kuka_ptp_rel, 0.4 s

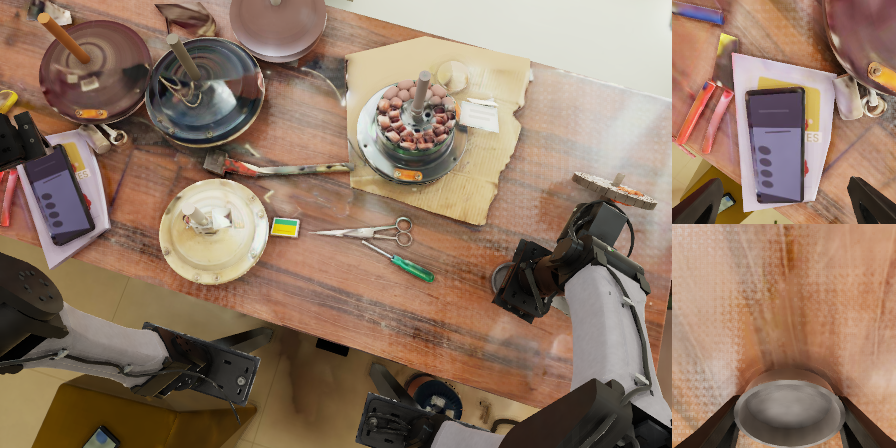R joints -16 101 61 -50 1 85, 286 -281 14, -1 0 -100, -98 20 1, 70. L joints 56 109 96 -65 3 14, 233 535 125, 15 13 -98, 66 -75 0, 91. Camera 156 0 760, 19 5 -98, 29 -96 0

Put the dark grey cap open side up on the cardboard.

R: PTP_REL {A1 2.52, A2 -1.38, A3 7.59, A4 -9.46, A5 -0.01, A6 2.74}
R: GRIP(29.8)
L: GRIP(92.0)
